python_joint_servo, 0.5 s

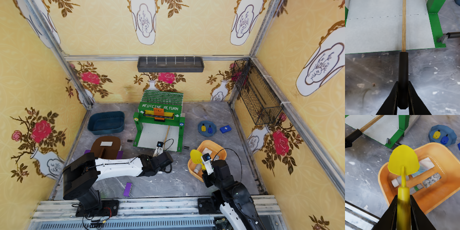R joints 20 15 24 -59 0 -4, 146 -251 103, 61 22 -76, 39 -92 5, 23. L joints -66 99 57 -23 -29 -46, 228 -3 60, 58 -13 -80, -23 -97 -1, 18. Camera -130 -64 895, 64 -2 -77, -2 -100 1
right.servo_j([0.357, 0.253, 0.418, -1.029, 0.005, -0.062])
right.gripper.move(0.023)
left.servo_j([-1.145, 1.725, 0.987, -0.406, -0.498, -0.796])
left.gripper.move(0.018)

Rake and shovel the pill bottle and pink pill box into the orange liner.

right.servo_j([1.225, 0.792, 0.415, -0.579, 0.515, 0.677])
right.gripper.move(0.000)
left.servo_j([-1.362, 1.440, 0.695, -0.480, -0.551, -0.936])
left.gripper.move(0.000)
